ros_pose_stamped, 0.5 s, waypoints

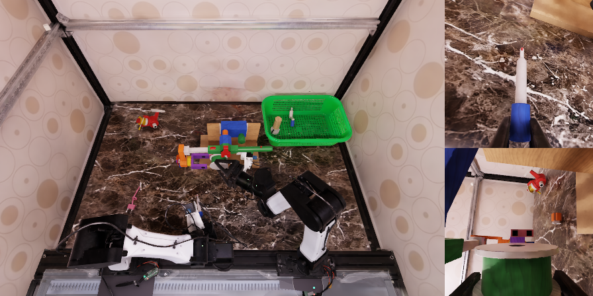R 318 -3 130, 54 84 -3, 5 -7 -100, 70. L 140 63 63, 77 5 -64, 22 -95 20, 17. Camera -89 -15 912, 53 0 -85, 0 -100 0
right_pose: {position: {x: 0.3185, y: -0.0032, z: 0.1301}, orientation: {x: -0.696, y: 0.173, z: -0.223, w: 0.660}}
right_gripper: {position: 0.0695}
left_pose: {position: {x: 0.1400, y: 0.0627, z: 0.0632}, orientation: {x: 0.894, y: 0.145, z: 0.421, w: 0.043}}
left_gripper: {position: 0.0171}

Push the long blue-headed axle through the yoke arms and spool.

right_pose: {position: {x: 0.3181, y: -0.0016, z: 0.1234}, orientation: {x: -0.702, y: 0.174, z: -0.222, w: 0.654}}
right_gripper: {position: 0.0288}
left_pose: {position: {x: 0.1619, y: 0.0489, z: 0.0990}, orientation: {x: 0.849, y: 0.182, z: 0.421, w: 0.261}}
left_gripper: {position: 0.0000}
